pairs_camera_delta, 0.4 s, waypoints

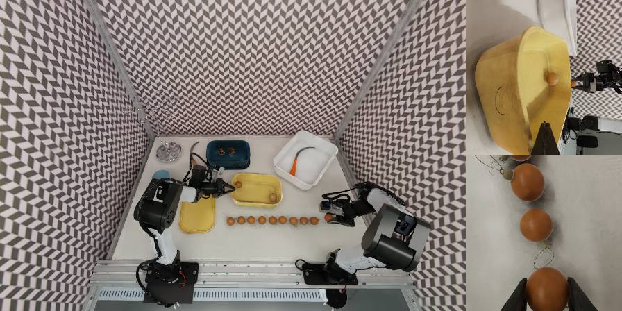R 426 275 841, -40 51 76, 16 -78 61, 36. L -3 158 907, 94 8 34, 34 -45 -83, 0. Camera 882, 0 -63 -78

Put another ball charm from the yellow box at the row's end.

R: position x=-7 y=+11 z=+13 rotation rx=-0.9 ry=+0.7 rz=+0.7 grip=-5 | L: position x=-3 y=+8 z=+6 rotation rx=-2.0 ry=-1.6 rz=+0.5
